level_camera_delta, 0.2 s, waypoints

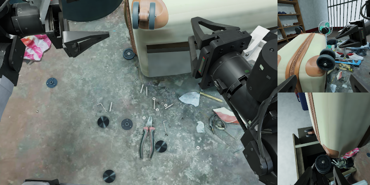R 104 378 253, -38 27 89, 1 96 -28, 40. L -73 370 293, 99 1 16, 16 11 -98, 91. Camera 913, 0 94 34, 100 0 0

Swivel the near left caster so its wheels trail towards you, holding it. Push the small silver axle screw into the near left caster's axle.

done
